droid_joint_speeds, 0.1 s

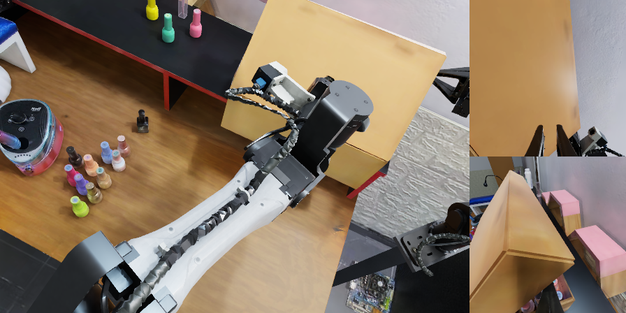R joints -12 44 43 -22 -39 -13, 281 -352 395, 83 47 -30, 48 -88 -4, 0. L joints -66 107 89 5 -23 -86, 292 -97 417, 72 -66 -21, 5 -25 97, 15. Camera 17 247 815, 41 -31 -86, -35 -92 17

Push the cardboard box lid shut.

[-0.13, 0.09, -0.44, 0.55, -0.06, -0.03, 1.00, -0.17, -0.33, -0.66, 0.26, -0.20, 0.52, 0.73]
